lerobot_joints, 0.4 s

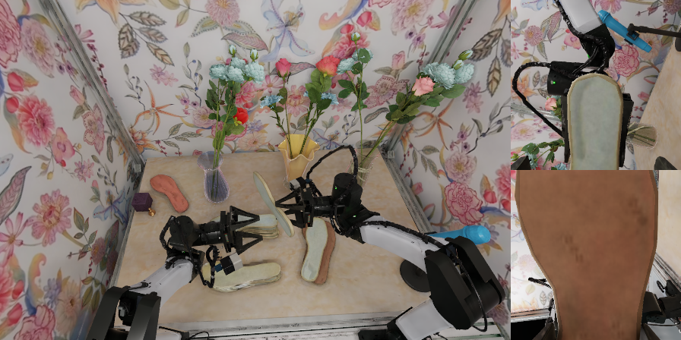R joints 24 92 53 32 -66 91, 301 3 259, 0 100 -6, -12 -6 -99, 55. L joints -15 81 31 65 74 64, 244 73 264, 2 -100 7, -18 -7 -98, 81. Camera -80 79 883, 65 -2 -76, -5 -100 -2
{"right_j1.pos": 23.8, "right_j2.pos": 91.9, "right_j3.pos": 52.5, "right_j4.pos": 32.0, "right_j5.pos": -65.9, "right_j6.pos": 90.7, "right_grip.pos": 59, "left_j1.pos": -14.5, "left_j2.pos": 80.8, "left_j3.pos": 31.0, "left_j4.pos": 64.7, "left_j5.pos": 74.0, "left_j6.pos": 64.3, "left_grip.pos": 87}

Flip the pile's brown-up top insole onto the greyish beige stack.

{"right_j1.pos": 23.7, "right_j2.pos": 91.5, "right_j3.pos": 52.6, "right_j4.pos": 31.5, "right_j5.pos": -65.7, "right_j6.pos": 90.4, "right_grip.pos": 43, "left_j1.pos": -22.2, "left_j2.pos": 84.7, "left_j3.pos": 36.1, "left_j4.pos": 59.5, "left_j5.pos": 67.9, "left_j6.pos": 68.5, "left_grip.pos": 87}
